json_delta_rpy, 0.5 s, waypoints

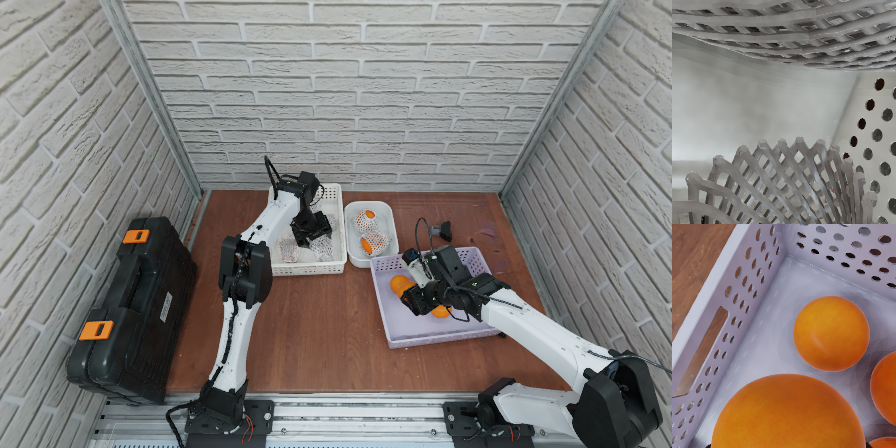R 264 -146 121, 40 31 -86, 56 -83 -4, 59. L 461 111 85, 6 -30 -95, 32 -90 31, 66. Camera -130 58 897, 63 0 -78, 1 -100 0

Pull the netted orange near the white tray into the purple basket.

{"right": {"position": {"x": -1.7, "y": -1.3, "z": -69.3}, "rotation": {"roll": -6.7, "pitch": 6.7, "yaw": 2.1}, "grip": 0.56}, "left": {"position": {"x": 11.6, "y": -13.7, "z": -41.6}, "rotation": {"roll": -1.0, "pitch": -3.2, "yaw": 0.0}, "grip": 0.60}}
